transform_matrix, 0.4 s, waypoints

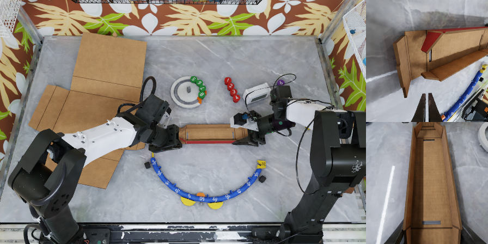R 330 -186 13, 0 74 -67, 100 0 0, 60. L 283 7 35, 0 -59 -81, 0 -81 59, 0. Camera -4 -2 854, 41 -1 -91, -1 -100 0
right matrix: -0.004 1.000 -0.002 0.330 0.667 0.004 0.745 -0.186 0.745 0.002 -0.667 0.013; gripper: 0.060
left matrix: 1.000 0.000 0.000 0.283 0.000 -0.811 -0.586 0.007 0.000 0.586 -0.811 0.035; gripper: 0.000

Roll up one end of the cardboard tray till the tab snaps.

right matrix: -0.015 1.000 -0.001 0.329 0.693 0.011 0.721 -0.189 0.721 0.010 -0.693 0.008; gripper: 0.056
left matrix: 1.000 0.008 -0.004 0.303 0.004 -0.821 -0.570 0.001 -0.008 0.570 -0.821 0.026
